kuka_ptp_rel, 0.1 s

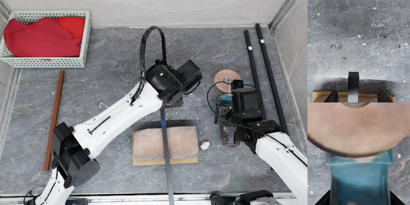R joints 9 76 38 -19 9 9, 319 -282 74, 54 -7 -84, -7 -100 4, 64. L joints -50 133 128 -76 -15 -58, 345 -51 127, 31 2 -95, 13 -99 2, 50. Camera 71 -14 781, 37 -1 -93, -2 -100 0

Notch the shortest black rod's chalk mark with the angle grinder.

R: PTP_REL {A1 0.20, A2 0.32, A3 -0.51, A4 1.11, A5 0.22, A6 0.29}
R: GRIP(23.7)
L: PTP_REL {A1 0.05, A2 0.14, A3 -0.62, A4 0.31, A5 0.01, A6 -0.14}
